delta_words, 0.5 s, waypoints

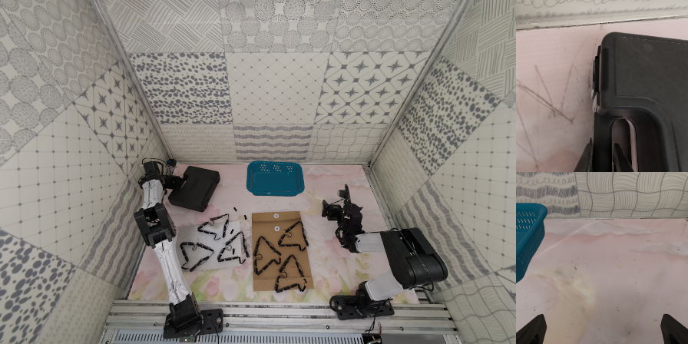R 343 822 513, 1 37 93, 100 0 -2, 93. L -420 865 680, 27 72 64, 96 -13 -25, 17. Camera 915, -1 76 65, 100 1 0

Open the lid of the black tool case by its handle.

L right 2 up 32 near 2 tipaway 3 tipleft 6 close 15
